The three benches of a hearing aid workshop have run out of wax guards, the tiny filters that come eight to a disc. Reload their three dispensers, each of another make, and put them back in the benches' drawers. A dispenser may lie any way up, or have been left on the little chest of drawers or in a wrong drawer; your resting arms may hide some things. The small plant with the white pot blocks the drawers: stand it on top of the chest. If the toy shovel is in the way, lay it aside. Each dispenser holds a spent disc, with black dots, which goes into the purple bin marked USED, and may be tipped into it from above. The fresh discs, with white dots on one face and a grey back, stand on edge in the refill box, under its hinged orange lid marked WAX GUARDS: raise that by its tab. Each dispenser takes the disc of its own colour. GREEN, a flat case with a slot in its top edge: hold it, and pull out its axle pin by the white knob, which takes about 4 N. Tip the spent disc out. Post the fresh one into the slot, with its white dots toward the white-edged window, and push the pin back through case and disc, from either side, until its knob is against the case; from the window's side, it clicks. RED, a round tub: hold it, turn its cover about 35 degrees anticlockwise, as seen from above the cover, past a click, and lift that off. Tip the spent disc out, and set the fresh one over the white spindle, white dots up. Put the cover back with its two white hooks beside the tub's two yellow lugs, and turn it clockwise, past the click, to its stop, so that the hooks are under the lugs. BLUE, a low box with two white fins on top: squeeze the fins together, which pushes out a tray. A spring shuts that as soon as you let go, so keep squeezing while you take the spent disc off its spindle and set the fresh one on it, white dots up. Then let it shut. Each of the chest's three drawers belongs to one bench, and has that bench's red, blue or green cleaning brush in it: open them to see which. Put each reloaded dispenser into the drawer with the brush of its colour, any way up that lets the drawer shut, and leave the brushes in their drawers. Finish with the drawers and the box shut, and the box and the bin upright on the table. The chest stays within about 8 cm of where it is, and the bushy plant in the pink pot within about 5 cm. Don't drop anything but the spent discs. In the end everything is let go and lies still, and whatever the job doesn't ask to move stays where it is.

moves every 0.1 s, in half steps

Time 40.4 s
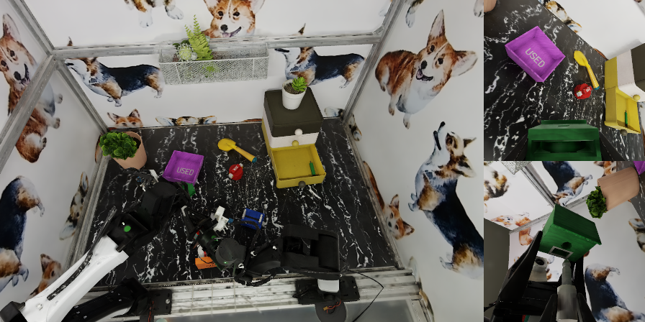C556 R452681329433484573461590483017 L444681347509558581577444532058

R518508501500508498490
R516508501500506498490
R510502500
R506498500
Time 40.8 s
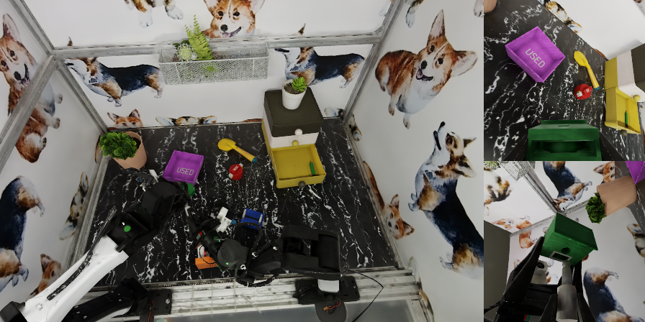C556 R454682329436485575461591485017 L444681347509558581577444532058

hold
hold
hold
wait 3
R513500519498500490490 L487522523489512528490
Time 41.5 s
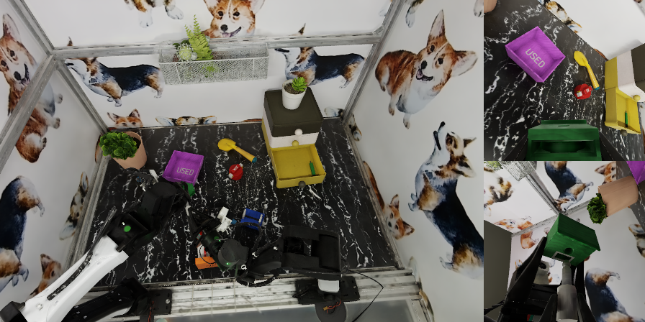C556 R454682329436485575461591485017 L444682347508559581577445532058

R526498537499500480490 L474544549478522555490
R549498562497502472490 L461544570475530577490
R563504579498504466490 L461528574476538583490
R566516585494504460490 L461506576480544583490
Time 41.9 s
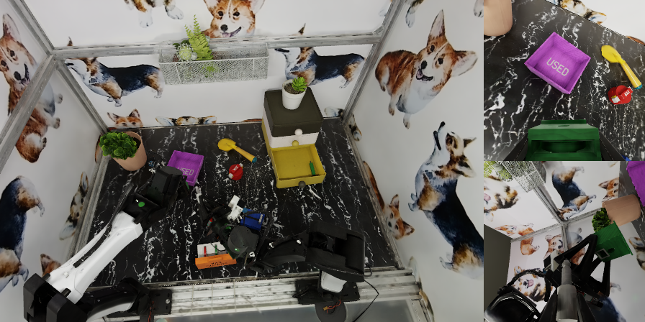C556 R464676339439489578467594487017 L437690358493569572593479530058

R562526581492502458490 L458500582480544585490
R566516581492502458490 L454506590480540587490
R572508581492504460490 L450514592478538591490
R580504582492508460490 L446516594476536593490
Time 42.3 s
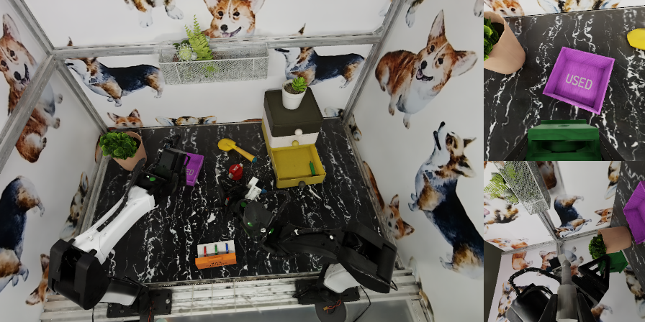C556 R478673354444499583480597487017 L431693373476571567597521513058

R582498582492510460490 L446514596476536593490
R586490582494514458490 L446508600478536591490
R590482584496518458490 L446508600478534591490
R585482576498520460490 L448506596478532589490
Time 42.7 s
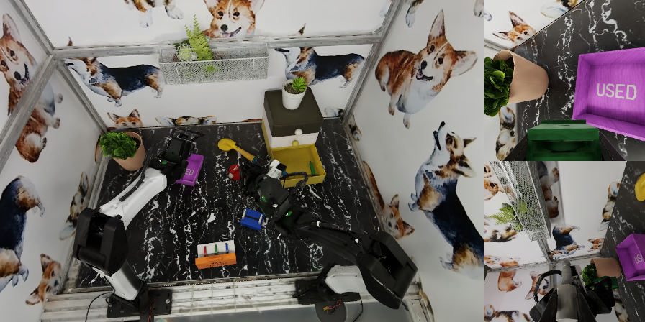C556 R495669368455509589495599488017 L424699388458565563580560492058

R577484570498520460490 L450506590476528585490
R560486555497516468490 L457506562468528581490
R548482544497514474490 L462506538460526578490
R527486527499506484490 L467500519446528582490
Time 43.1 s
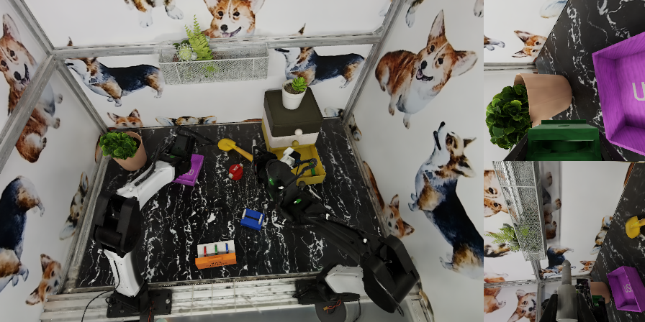C556 R505666377466515593509599488017 L419704397443556560549582470058

R511492517498502490490 L470496509436526587490
R504496508 L474490503426526591490
R502494508 L476486495418526592490
R502490508 L482478491412526592490
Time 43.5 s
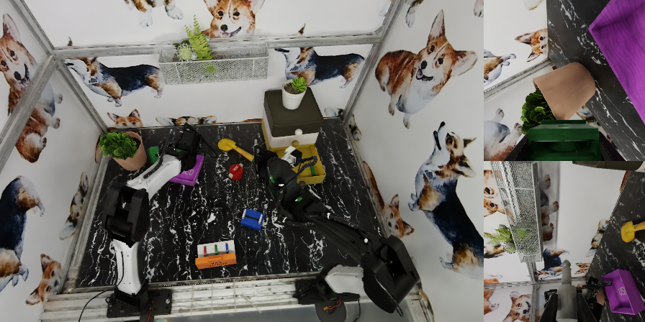C556 R506667377467517593512598487017 L416703399431549553515582445058

R502488508 L486472489408524590490
R502488508 L494468494408522586490
R500494506 L498466496408520584490
R498500504 L500472498415518574490
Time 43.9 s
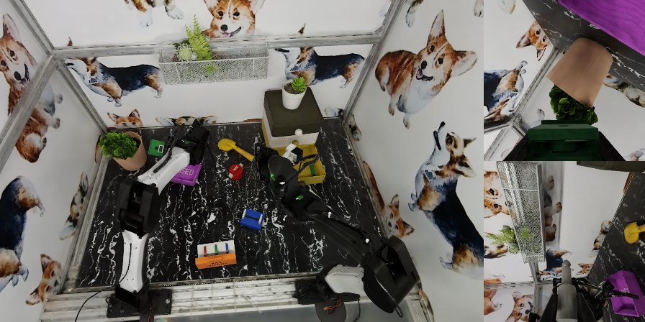C556 R506665378467516593512599488017 L417699402419537545477551417058

R498504502 L502476498421514567490
R498506502 L502480500433510557490
R498506502 L502486500442508549490
R498504502 L502492498454506538490
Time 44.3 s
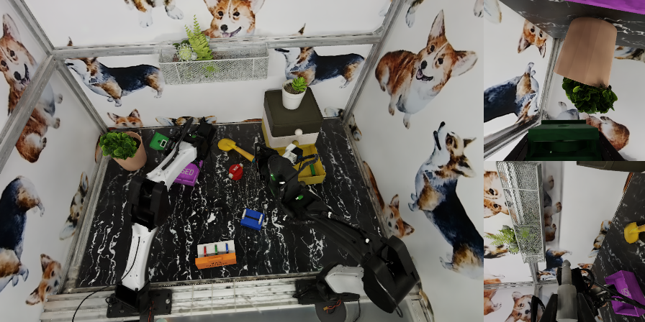C556 R506665378467516593512598487017 L418697404414529542464523410058

R498504502 L502496500463504530490
L500496498473502523490
L498498494479502517490
L496500490481502515490
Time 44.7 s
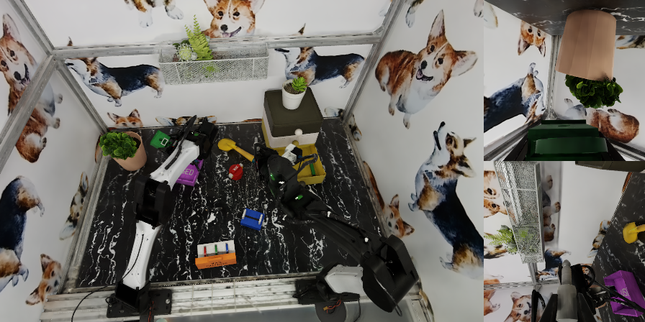C556 R506666378467516593512598487017 L419696405413527541461514409058

L498500490485500511490
L498502490485500511490
L498502490488500509490
L498504492490500508490
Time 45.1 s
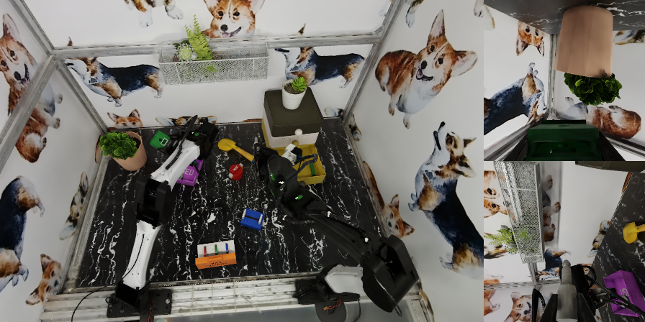C556 R506666378467516593512598487017 L419696405412526540461509408058

L498504494492500506490
L498504498494500504490
hold
hold
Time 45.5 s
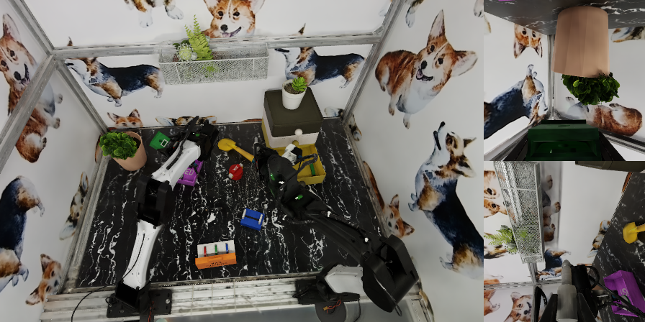C556 R506666378467516593512598487017 L418697404412525539461505408058

hold
hold
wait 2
L498486504533496475490
L498476506566494449490
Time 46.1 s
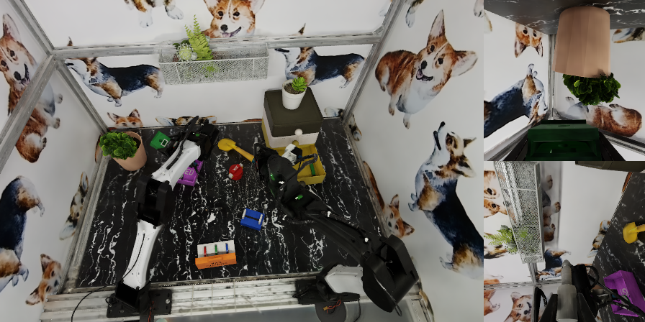C556 R506666378467516593512598487017 L418697404412525540461506408058

L497498488567490437490
L499506472563490431490
L508498454545490428490
L517500439525492427490
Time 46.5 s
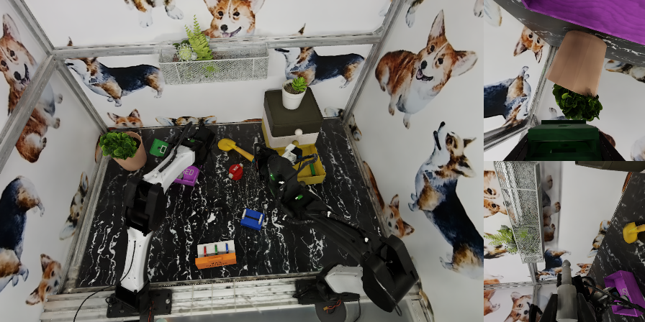C556 R506666378467516593512598487017 L419700399418539543471537412058

L534480413512492416490
L547464388504494406490
L560472377497494396490
L572488375491494389490
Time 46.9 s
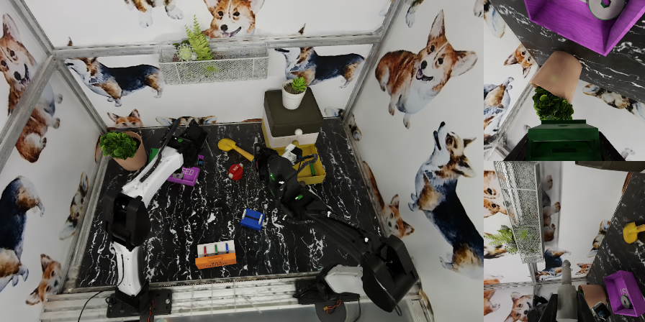C556 R506666378467516593512598487017 L423694385438566543490547412058

L585508394489498385490
L598520406487500383490
L608524421489504381490
L613518433491504379490
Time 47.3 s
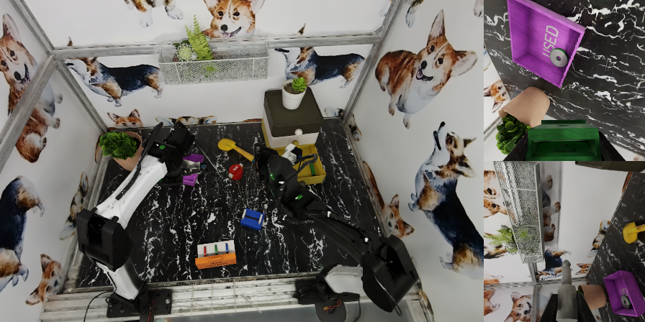C556 R506666378467516593512598487017 L434696370477590537512540409058

L618520451495506378490
L626520468497508378490
L627536482495508382490
L626544492495508386490
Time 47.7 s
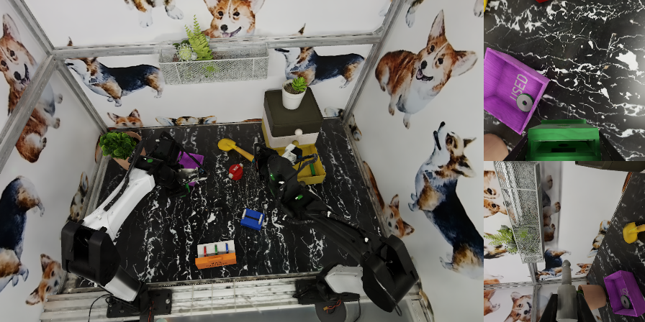C556 R506666378467516593512598487017 L446706362521593530528523407058

L616542501499508394490
L606532509502508402490
L585526514506506418490
L571534515505506434490
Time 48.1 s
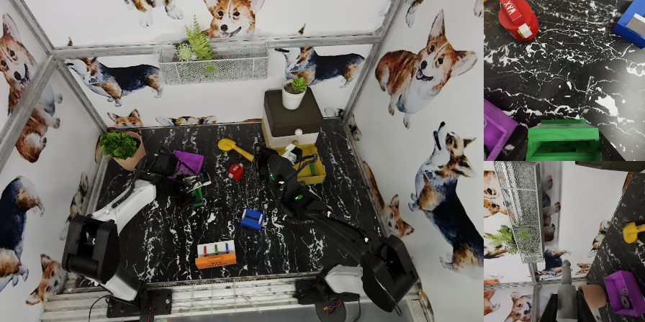C556 R506666378467516593512598487017 L456718361552581526534508406058

L552542506502506452490
L538544502500506464490
L528530497501506472490
L522520495501504476490
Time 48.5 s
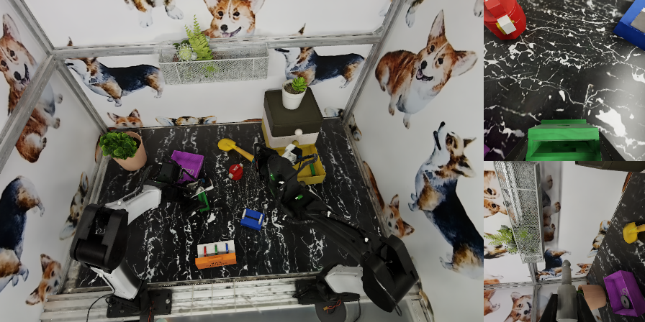C556 R506666378467516593512598487017 L459728361559577524534503406058

L518504495501504478490
L516502493499504482490
L512502491497504484490
L513500489497502486490
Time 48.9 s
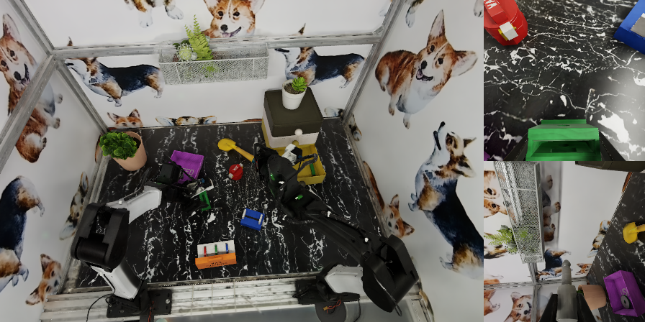C556 R506666378467516593512598487017 L460728362562575525534503406058

L511500488497502486490
L511502488497502488490
L511500488497502488490
L509500488496502492490
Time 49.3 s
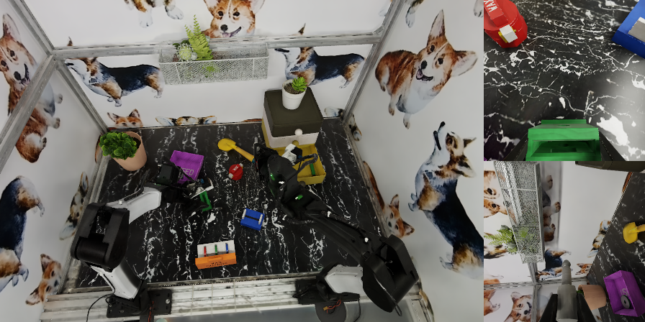C556 R506666378467516593512598487017 L461728361564573525534502406058

L506500490496502494490
L504500494
L502498496
hold
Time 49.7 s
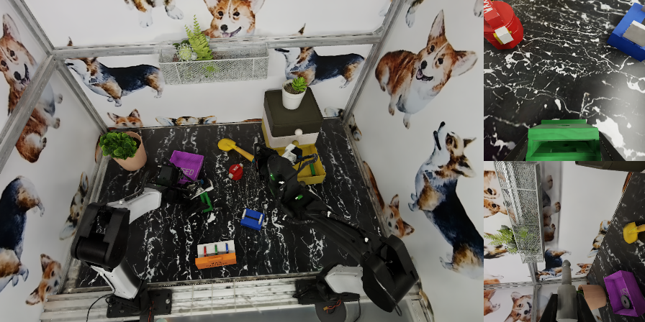C556 R506666378467516593512598487017 L461728360566572523533500406058

hold
L498502490496502500530
L499506480492504502530
L485470481496502502520
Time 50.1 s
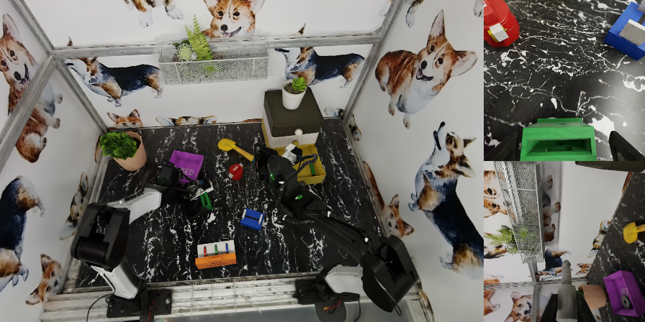C556 R506666378467516593512598487017 L461729359566572521533497406086

L470432489500498502500
L461420482498486506500
L461414478495478512500
L472430449483462519486
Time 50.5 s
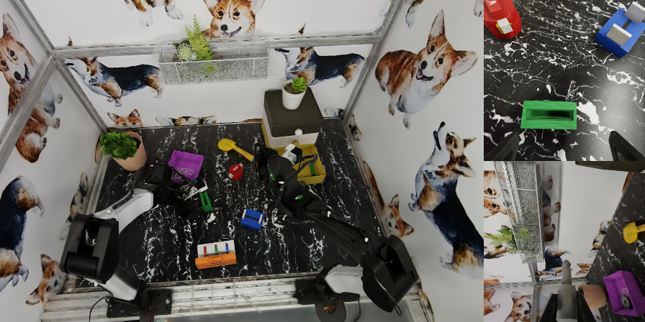C556 R506666378467516593512598487017 L456721354563575521539492408083

L475454423469444529486
L482462409460428534492
L480470403454416538500
L478480409452408542484
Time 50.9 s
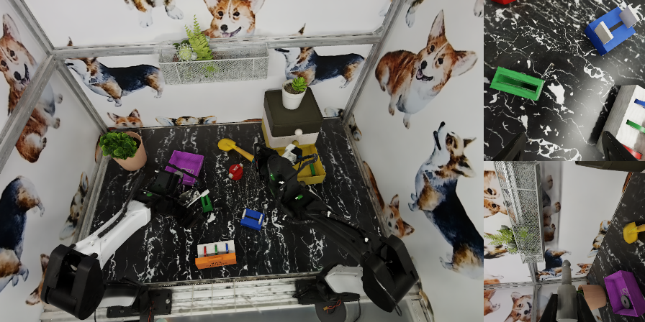C556 R506666378467516593512598487017 L457715339547586520564483425069

L478488411452402544484
L490482419460402540491
L499470428468404537500
L513470437471406533484
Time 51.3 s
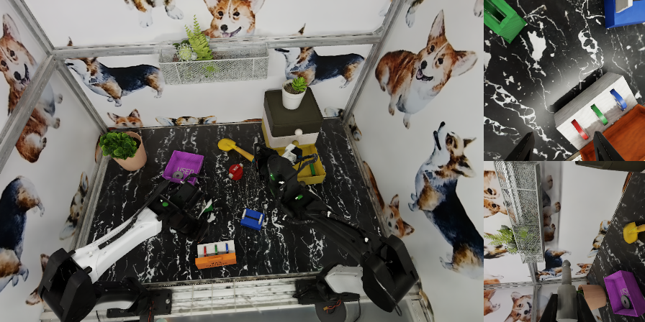C556 R506666378467516593512598487017 L460715323524597509589481459053

L523478441469406533485
L532498449466412535482
L538512454466418537489
L531512469477434533489
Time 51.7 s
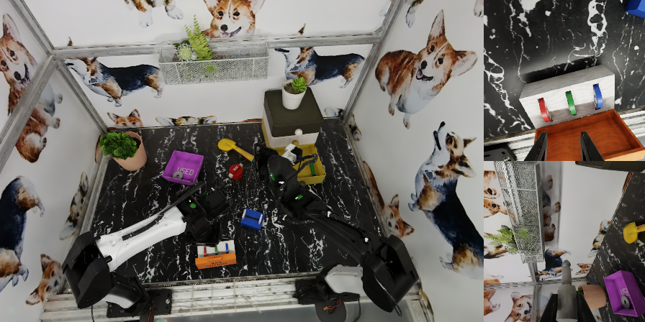C556 R506666378467516593512598487017 L469717313508599494600492497031

L529508483485450527494
L512496493493468518500
L500488500499480512500
L492484502504490508500
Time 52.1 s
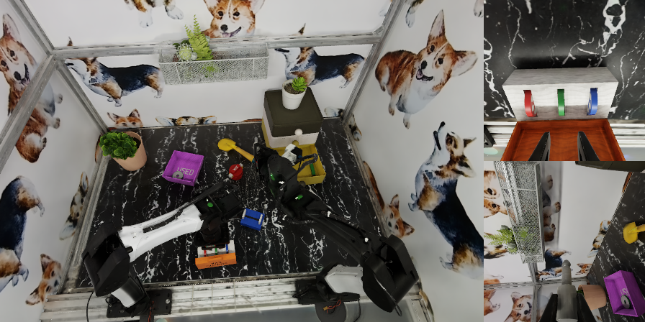C556 R506666378467516593512598487017 L472719311502599488599500514027

L492484504506496506500
L494484506506498504500
L494484506506500504500
L494486506506500504500
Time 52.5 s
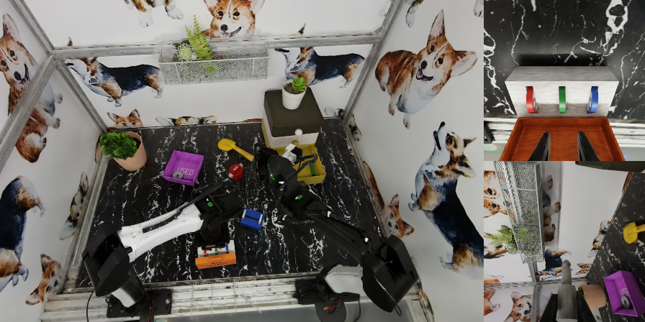C556 R506666378467516593512598487017 L472718311501599488599501516027

L494490506506502504500
L494496504
L496496504
L498498504
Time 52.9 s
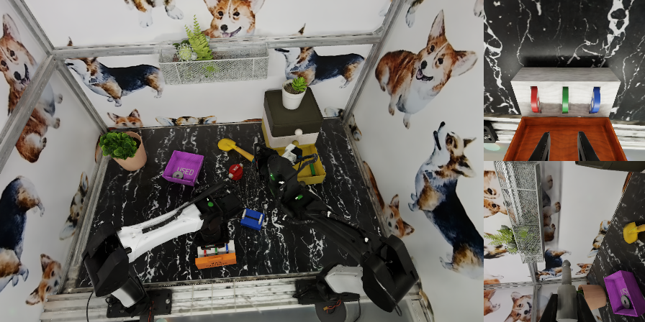C556 R506666378467516593512598487017 L471717311499599489599503515027

hold
hold
hold
hold
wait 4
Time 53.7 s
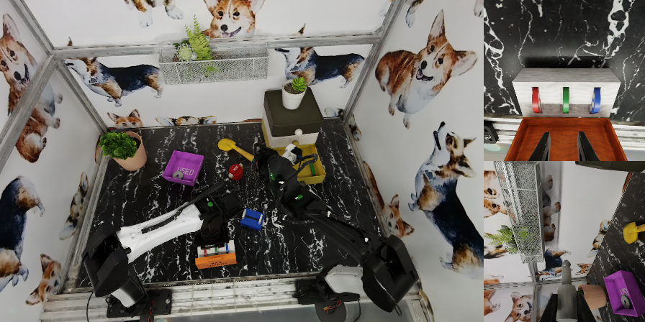C556 R506666378467516593512598487017 L471717312499599490599503515027

hold
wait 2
L510518502502500496500
L516534507504502492500
L512550505504502494500
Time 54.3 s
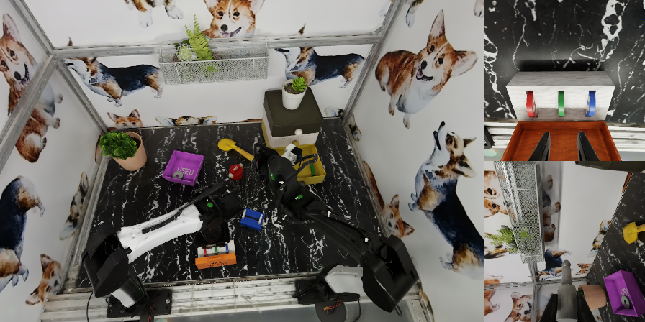C556 R506666378467516593512598487017 L472719312501600492599500515027

L504560498
L498558494498502502494
L492556490496500504494
L494542492496500504500
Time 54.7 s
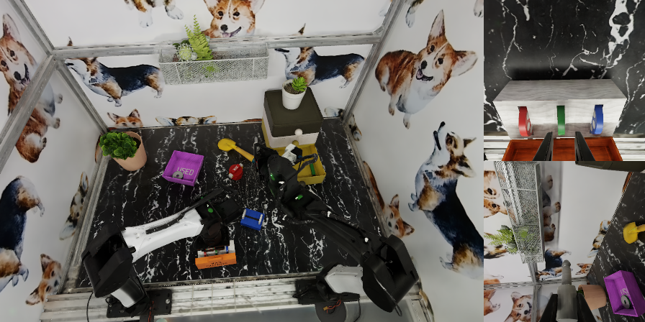C556 R506666378467516593512598487017 L472725312502600492599499515021

L494534492496500506500
L496526494496500506500
L494524494496500506500
L492524492494500506500
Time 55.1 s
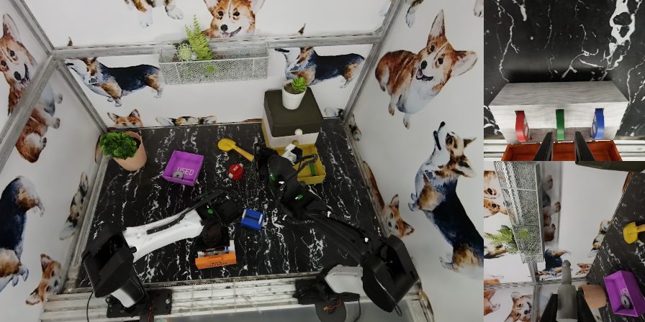C556 R506666378467516593512598487017 L472726312503600493599498515021

L492524492494500508500
L492522492494500506479
L494514494496500504479
L498504496498500502494
